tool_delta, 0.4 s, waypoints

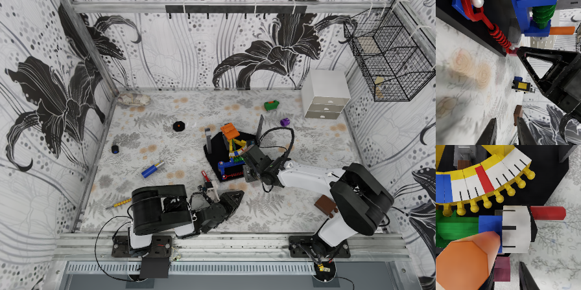R 131 856 403, -11 86 49, 97 -1 24, 26. L 76 854 294, 70 32 64, 24 -95 21, 20. Camera 903, -1 86 52, 100 1 0

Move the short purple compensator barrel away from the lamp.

R500500467500501500499 L500500500499500501501
